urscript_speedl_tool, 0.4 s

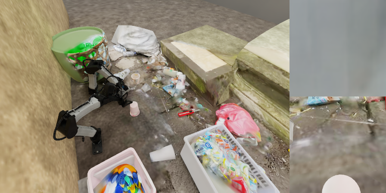R -127 808 659, 77 51 39, 44 3 -90, 94. L -280 915 969, -8 28 96, -100 2 -9, 93. Camera 1034, 0 77 64, 100 0 0

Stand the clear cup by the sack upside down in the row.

speedl(in_tool([0.000, 0.000, 0.000, 0.00, 0.00, 0.00]), a=5) # right
rq_move(0) # right
speedl(in_tool([-0.033, -0.001, -0.041, 0.22, 0.07, -0.17]), a=5) # left
rq_move(0) # left
